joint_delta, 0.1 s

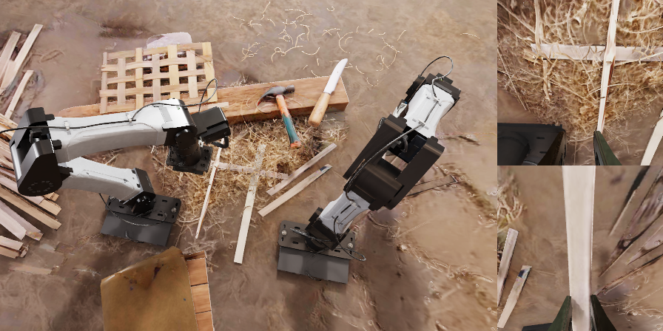R joints -29 93 72 -69 0 -17, 249 -374 119, -1 0 -100, -20 -98 0, 18. L joints -53 66 45 -69 -2 -54, 102 114 96, 2 2 -100, 2 -100 -1, 29. Camera -203 -81 872, 41 7 -91, 20 -98 2

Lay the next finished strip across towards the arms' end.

R546465476503498498482 L574461528481463592501
